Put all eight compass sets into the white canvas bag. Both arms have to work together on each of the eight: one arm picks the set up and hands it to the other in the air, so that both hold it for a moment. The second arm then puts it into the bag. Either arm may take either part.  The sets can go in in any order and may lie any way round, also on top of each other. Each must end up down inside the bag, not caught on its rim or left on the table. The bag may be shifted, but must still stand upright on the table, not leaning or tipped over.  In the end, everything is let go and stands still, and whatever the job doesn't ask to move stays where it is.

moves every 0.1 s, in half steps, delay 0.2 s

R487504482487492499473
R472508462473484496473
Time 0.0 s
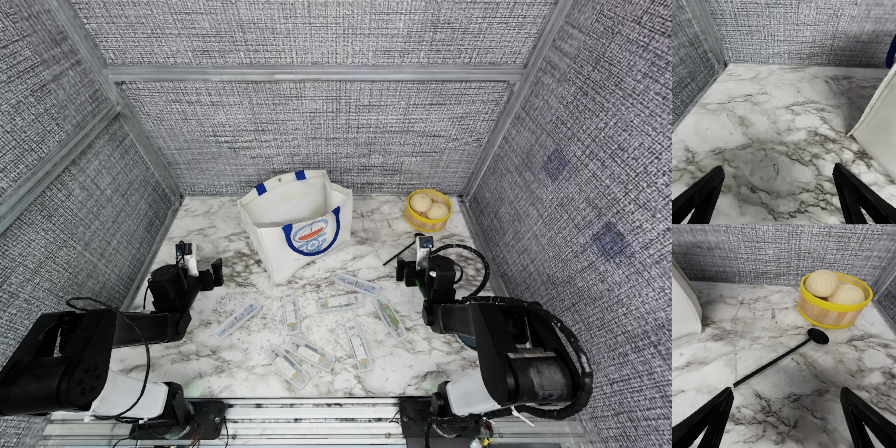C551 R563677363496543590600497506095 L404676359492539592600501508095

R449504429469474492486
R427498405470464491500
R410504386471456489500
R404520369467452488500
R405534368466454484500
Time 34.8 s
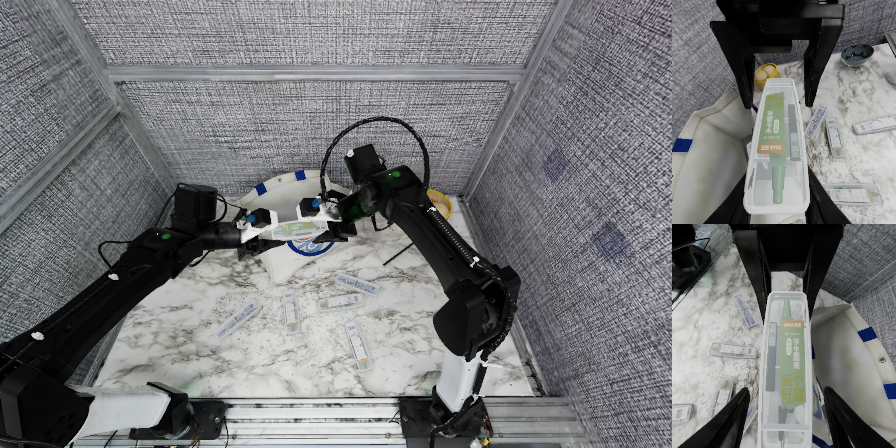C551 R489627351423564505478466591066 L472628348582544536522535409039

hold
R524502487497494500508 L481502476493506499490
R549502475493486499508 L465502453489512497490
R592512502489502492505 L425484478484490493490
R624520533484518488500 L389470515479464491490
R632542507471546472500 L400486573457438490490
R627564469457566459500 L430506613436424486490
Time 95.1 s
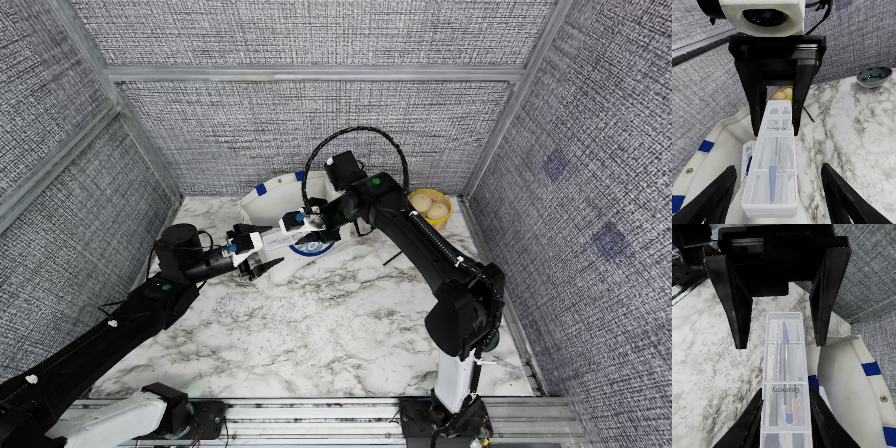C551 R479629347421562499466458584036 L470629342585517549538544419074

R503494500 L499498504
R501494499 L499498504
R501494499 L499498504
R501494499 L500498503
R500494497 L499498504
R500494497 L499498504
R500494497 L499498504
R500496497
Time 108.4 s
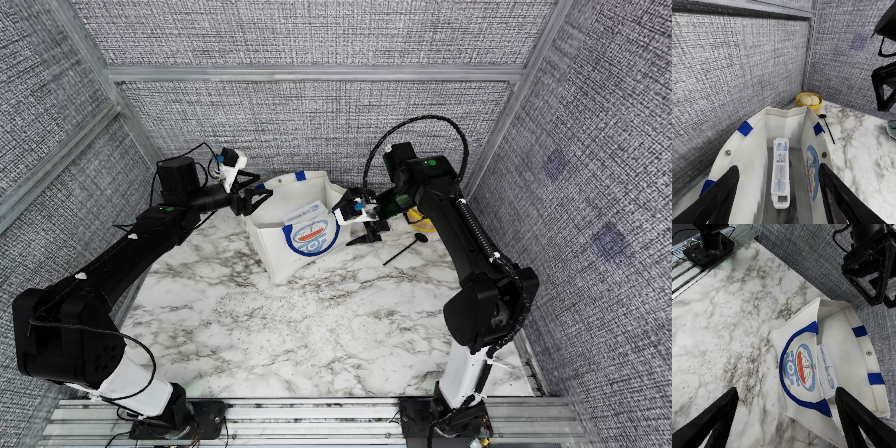C551 R507626351421561500466457583086 L459618381579521558559500419069

L501506501
L500506503
L500506503
L501506501
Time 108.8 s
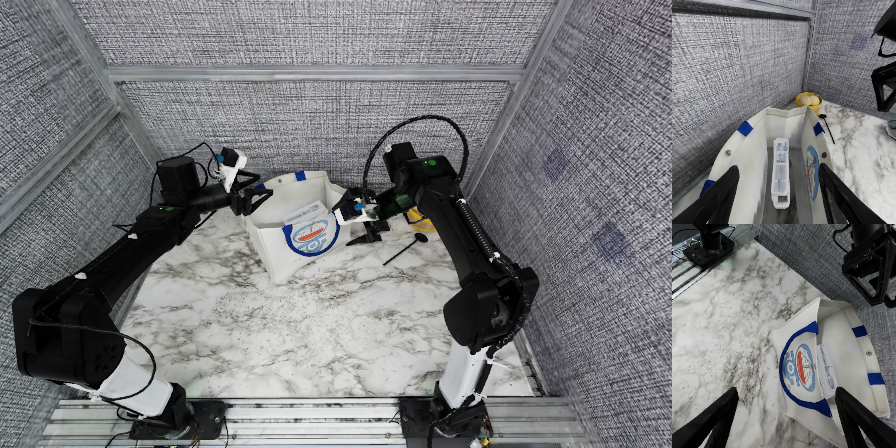C551 R507626351421561500466457583086 L459618381579521558559500419069

done
